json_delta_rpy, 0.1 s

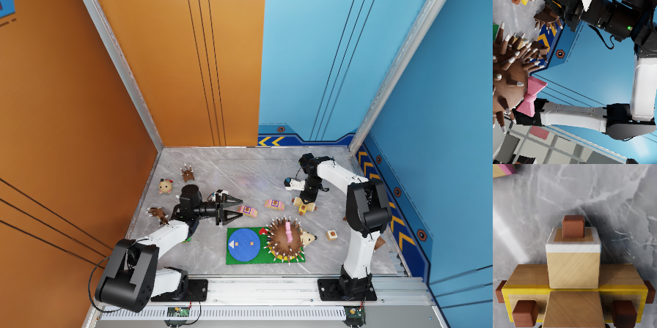R 354 -217 60, -2 -1 -100, 91 -42 -1, 31. L 234 84 204, 9 -99 -9, 42 -5 91, 56. Camera -124 56 884, 65 0 -76, 0 -100 -1

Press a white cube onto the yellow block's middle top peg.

{"right": {"position": {"x": -0.2, "y": -0.1, "z": -1.9}, "rotation": {"roll": 0.4, "pitch": -0.6, "yaw": 0.0}, "grip": 0.58}, "left": {"grip": 0.57}}
